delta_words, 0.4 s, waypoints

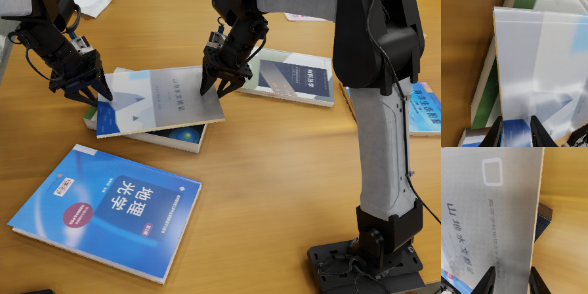R 26 491 525, -37 92 -12, 91 38 17, 39. L -211 494 484, 40 91 4, 89 -40 21, 33. Camera 567, 8 80 60, 100 -9 0

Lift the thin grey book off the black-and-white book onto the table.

R left 17 up 27 near 4 tipaway 2 ccw 2 tipleft 6 close 1 L right 22 up 26 away 2 tipaway 3 cw 2 tipright 4 close 1
